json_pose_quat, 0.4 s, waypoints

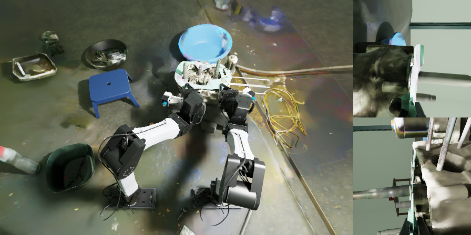R 418 -216 283, 98 20 -7, -8 1 -100, 9. L 426 -64 277, 99 5 -12, 12 -1 99, 9. Camera -136 -31 915, 53 2 -85, 0 -100 -2
{"right": {"position": [0.418, -0.216, 0.283], "rotation": [0.533, -0.562, 0.470, -0.423], "gripper": 0.009}, "left": {"position": [0.426, -0.064, 0.277], "rotation": [0.452, 0.520, 0.539, 0.485], "gripper": 0.009}}

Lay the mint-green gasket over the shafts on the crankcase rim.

{"right": {"position": [0.418, -0.216, 0.284], "rotation": [0.534, -0.561, 0.468, -0.425], "gripper": 0.006}, "left": {"gripper": 0.005}}
